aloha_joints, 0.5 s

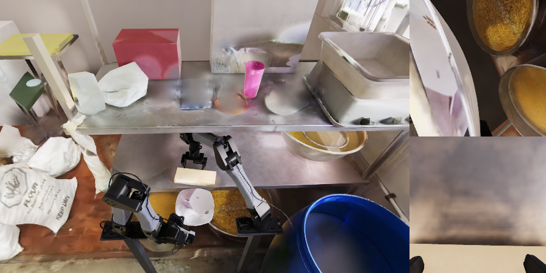R joints 38 143 126 -80 -10 46, 333 -5 31, -22 6 -97, -16 -99 -2, 92. L joints -108 102 19 14 -50 30, 61 55 -17, 67 -45 -59, -43 41 -80, 5. Camera -429 -40 1036, 71 -2 -70, -3 -100 0
[-1.881, 1.784, 0.331, 0.238, -0.878, 0.529, 0.05, 0.671, 2.497, 2.196, -1.399, -0.172, 0.807, 1.00]

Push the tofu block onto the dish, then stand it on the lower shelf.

[-1.881, 1.784, 0.331, 0.238, -0.878, 0.529, 0.00, 0.738, 2.473, 2.144, -1.457, -0.174, 0.709, 1.00]
